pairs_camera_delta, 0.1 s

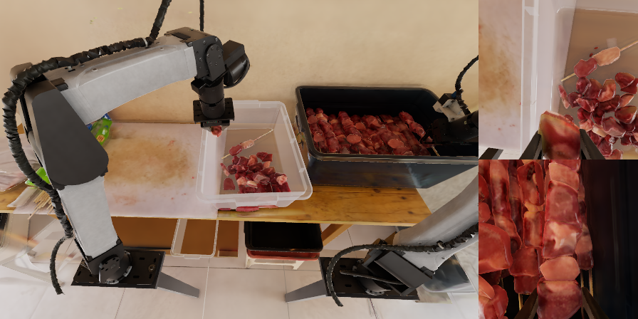R 591 -56 578, 10 25 96, 99 6 -12, 38. L -68 -93 551, -4 38 93, 99 -10 8, 33. Camera 562, -1 -63 -78

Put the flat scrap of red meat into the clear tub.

R: position x=+9 y=-6 z=-4 rotation rx=+1.1 ry=+2.2 rz=-1.2 grip=-38 | L: position x=+77 y=+14 z=-12 rotation rx=+4.5 ry=+0.4 rz=-3.7 grip=-33
